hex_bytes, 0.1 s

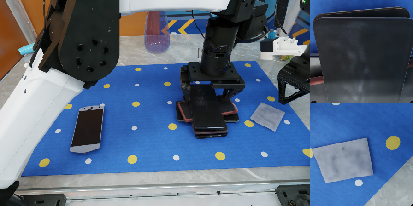R 322 298 340, -4 100 5, 79 0 61, 93. L 120 328 348, -1 100 -1, 100 1 -3, 90. Camera 392, -2 70 72, 100 3 0

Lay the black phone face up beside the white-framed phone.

800800800800800800000800800800800800800086
